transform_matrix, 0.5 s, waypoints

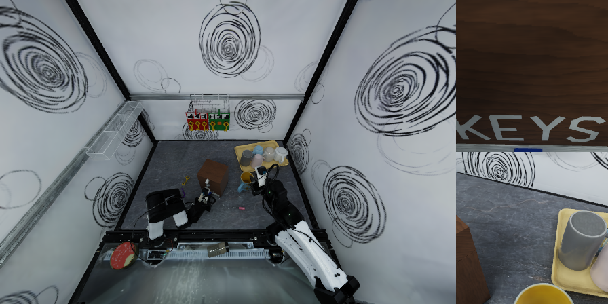R 241 -198 261, 88 36 -31, 38 -93 0, 30. L 243 54 20, 85 -36 -39, -39 -92 0, 14. Camera -121 -57 892, 64 -1 -77, -1 -100 1
right matrix: 0.289 0.378 0.879 0.241 0.114 -0.926 0.361 -0.198 0.951 -0.004 -0.310 0.261; gripper: 0.030
left matrix: 0.354 -0.393 0.848 0.243 -0.154 -0.919 -0.362 0.054 0.922 -0.003 -0.386 0.020; gripper: 0.014

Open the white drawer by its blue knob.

right matrix: 0.288 0.380 0.879 0.241 0.114 -0.925 0.363 -0.198 0.951 -0.005 -0.310 0.261
left matrix: 0.578 -0.399 0.712 0.195 -0.252 -0.917 -0.309 0.075 0.776 -0.001 -0.631 0.022; gripper: 0.011
